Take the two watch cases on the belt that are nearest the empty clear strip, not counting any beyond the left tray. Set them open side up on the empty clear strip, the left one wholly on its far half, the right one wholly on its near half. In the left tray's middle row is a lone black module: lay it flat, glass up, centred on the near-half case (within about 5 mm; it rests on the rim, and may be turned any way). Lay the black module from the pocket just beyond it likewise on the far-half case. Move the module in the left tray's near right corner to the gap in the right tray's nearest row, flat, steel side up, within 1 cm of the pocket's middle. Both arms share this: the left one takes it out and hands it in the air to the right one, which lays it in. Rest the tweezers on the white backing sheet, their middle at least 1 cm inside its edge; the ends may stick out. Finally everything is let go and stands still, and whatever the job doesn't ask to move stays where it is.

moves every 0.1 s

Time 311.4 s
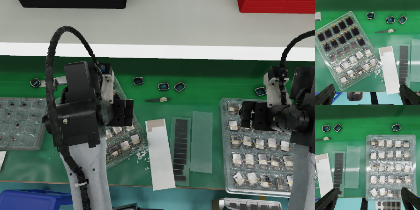C565 R569635305501587548600501495093 L469636310502588547600500495093

R495515506500497500500
R489529511499494500500
R481552521499490499495
R474562530502486499495
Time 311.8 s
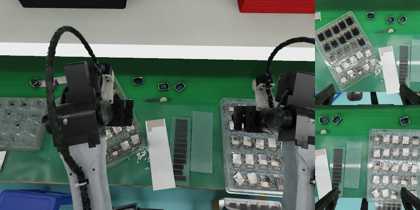C565 R566649307497591542600503500091 L469636310502588547600500495093

R470566539505483498492
R470564547507482498492
R467559557509480498492
R465560563508479499492
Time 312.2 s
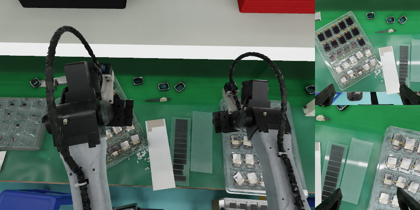C565 R556673317491592538598502518079 L469636310502588547600500495093

R461556568507478500492
R458551571507476500492
R454542576507474501493
R451531582507473501495
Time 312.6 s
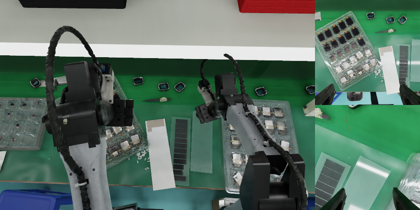C565 R545695335484593532592502540069 L469636310502588547600500495093

R450516588508472502500
R449509586506472502500
R456504568503475501500
R463504548499478501500
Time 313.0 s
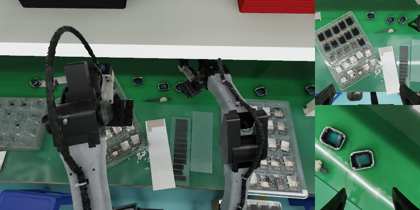C565 R533699366476590535580498561068 L469636310502588547600500495093

R476505517495485500500
R486506499494490500500
R493507487493494501500
R494506489495495501500
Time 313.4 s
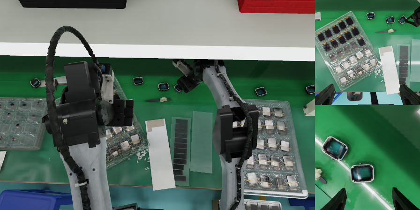C565 R530699369474591531574498567068 L469636310502588547600500495093

R493504493497496502500
R493504495498497502500
R494503497498498502500
R495503498
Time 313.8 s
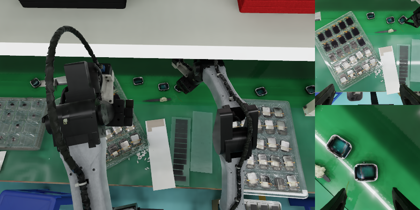C565 R529699368472591529573501568068 L469636310502588547600500495093

R496503498
R498502500
hold
hold
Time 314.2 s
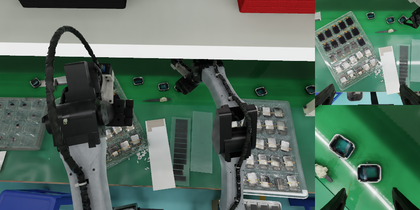C565 R528700368471592528572502569068 L469636310502588547600500495093

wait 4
R497509504
R493518507500499499500
R492522508
R492522508
R494516506
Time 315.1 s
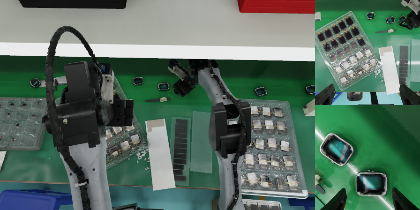C565 R526707368471592525571503570068 L469636310502588547600500495093

R496510508
R498506507503501500500
R499505505
R500504503502501500495
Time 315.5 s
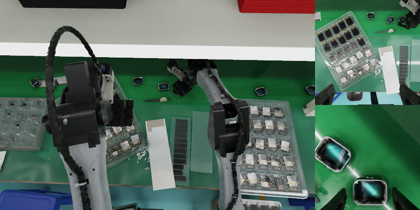C565 R525709370471592527571502570068 L469636310502588547600500495093

R500504501501500500495
R501504500500501499492
R501505498500501499492
R501505498499501499492
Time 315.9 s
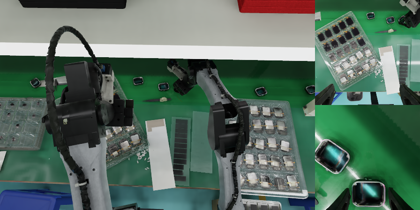C565 R525709371470591528571501570056 L469636310502588547600500495093

R501505498499501499492
R501503498499500499492
R501503498499501499492
R501503498499501499492
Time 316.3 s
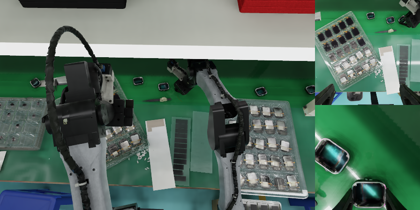C565 R525710371471591528571501570046 L469636310502588547600500495093

R501502498499500500492
R501502499500500500495
R501502499500500500495
R501488499500500500506
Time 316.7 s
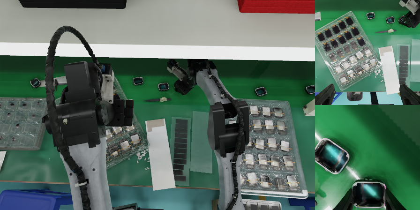C565 R525710371471591528571501570045 L469636310502588547600500495093

R501474498
R503459491499499500500
R504445485500497500500
R509446467502491500500
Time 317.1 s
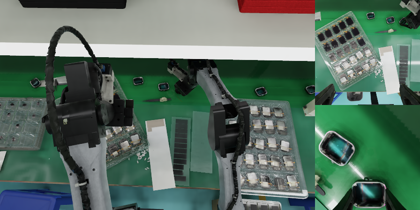C565 R525707367472593523571504571045 L469636310502588547600500495093

R514448451505486501500
R519457437506482502500
R517465438507479504500
R519472444509479504500
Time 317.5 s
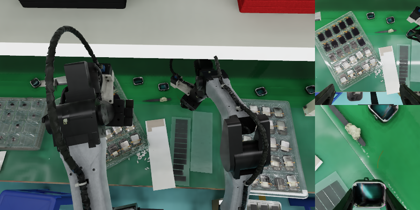C565 R530700344470594515559506580045 L469636310502588547600500495093

R518477445509478505500
R517478443509477505500
R516477442508477505500
R516478441508477505500
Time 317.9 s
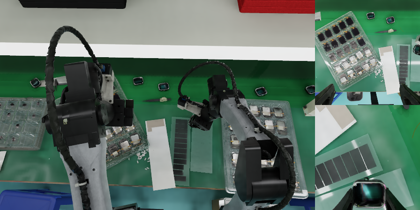C565 R536699325466593511545506589045 L469636310502588547600500495093

R515480438507477505500
R515483435506476504500
R515485433504476504500
R511493444503479504500
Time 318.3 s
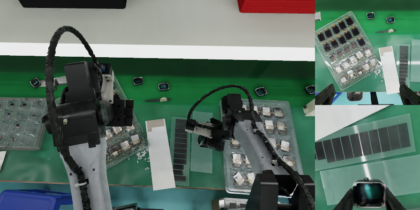C565 R541697305463593508527503596045 L469636310502588547600500495093

R508500454503482504500
R502509471502487504500
R500514483502492504500
R498506496504495504500
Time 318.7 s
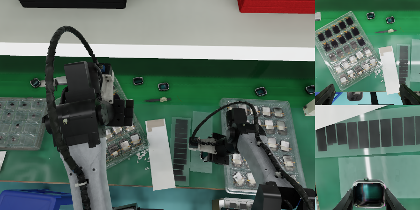C565 R544702292462593501513504599045 L469636310502588547600500495093

R498499502504498504500
R498494505504499504500
R497493503503499504500
R497493501502499504500
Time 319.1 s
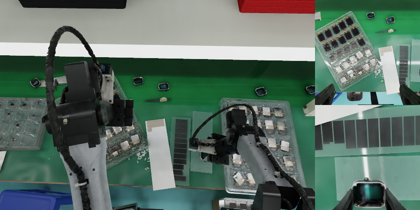C565 R544703293462592503512501599045 L469636310502588547600500495093

R497493500501499504500
R498494499500500504500
R498494499
R499495499
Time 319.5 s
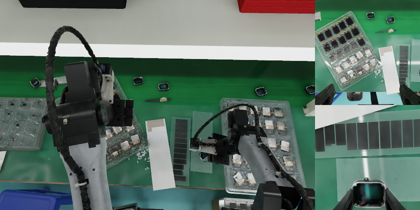C565 R543702293459591503512502599045 L469636310502588547600500495093

R499496500
R500496501
R501496503
R501497503
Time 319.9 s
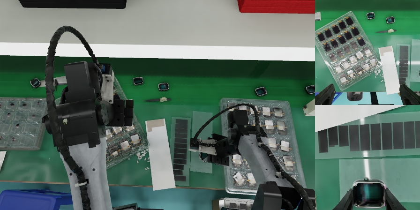C565 R543702292458591502512503599045 L469636310502588547600500495093

R501498503
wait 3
R501505501
R501511501
R500515501
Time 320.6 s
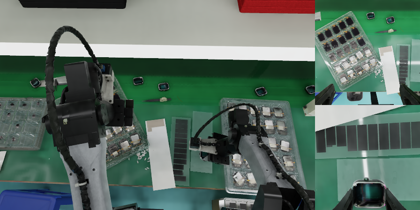C565 R543701294458591505512500599045 L469636310502588547600500495093

R500520499
R500521496
R500520495
R500517496
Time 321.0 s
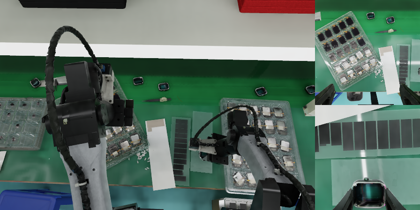C565 R543704294458591505512500599045 L469636310502588547600500495093

R500516495
R500514494498500500514
R499513493
R499511494497500500515
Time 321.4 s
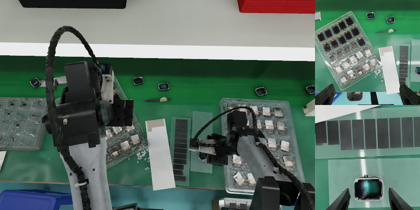C565 R543706295459591506512498599059 L469636310502588547600500495093

R499510494497500500507
R499497494497500500500
R499485494497500500500
R493476507497506500500
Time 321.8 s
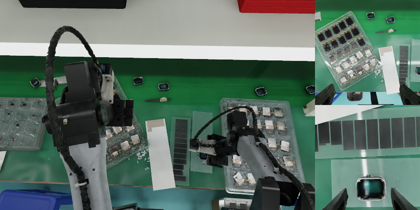C565 R543704294458591505512500599064 L469636310502588547600500495093

R487468523499512500500
R476473545499525500500
R466482558497534500500
R462492569496540500500
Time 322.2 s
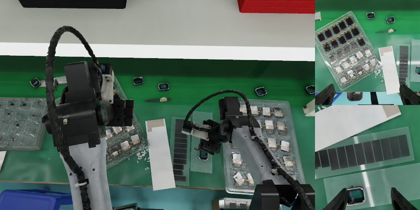C565 R535695307459590513530500595064 L469636310502588547600500495093

R464498579496545499500
R466501584498547499500
R466500587500548499500
R466503587501550499500
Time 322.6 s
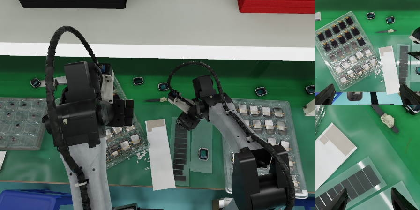C565 R523695331468592523564503577064 L469636310502588547600500495093

R466505586502553499500
R467508584502553499500
R469510582502553498500
R476510568502546498500
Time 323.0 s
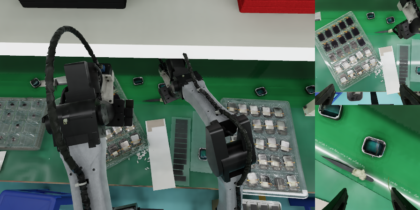C565 R511697358481591536591502541064 L469636310502588547600500495093

R484511552501539498500
R496510526499527497500
R502508511499517497500
R505507502499510497500
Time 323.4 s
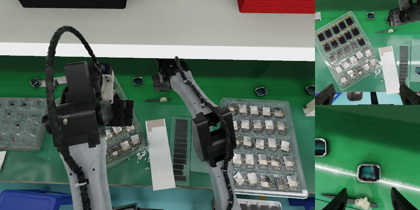C565 R508699367490592538598502519064 L469636310502588547600500495093

R503506502500506497500
R501505504502505497500
R500504506503504497500
R498504505502502498500
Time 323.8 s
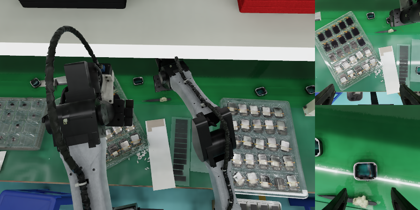C565 R509699367493592538599501515064 L469636310502588547600500495093

R497503505
R497502504
R499499503
R499498502
